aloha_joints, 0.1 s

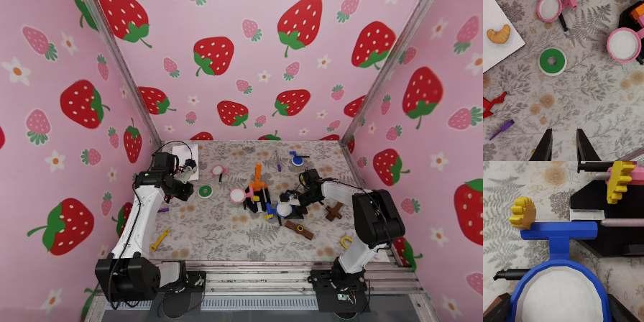R joints 12 100 55 -38 -41 -82, 277 -136 48, -4 66 -75, 99 9 4, 81. L joints 2 74 71 -65 14 25, 287 276 203, 39 -23 -89, -45 -89 3, 24. Camera -118 62 886, 63 0 -78, -1 -100 -1
[0.037, 1.284, 1.247, -1.129, 0.241, 0.443, 0.25, 0.213, 1.739, 0.959, -0.661, -0.710, -1.436, 0.85]

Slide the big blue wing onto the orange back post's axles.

[0.037, 1.284, 1.247, -1.129, 0.241, 0.443, 0.25, 0.210, 1.766, 0.985, -0.703, -0.772, -1.442, 0.42]
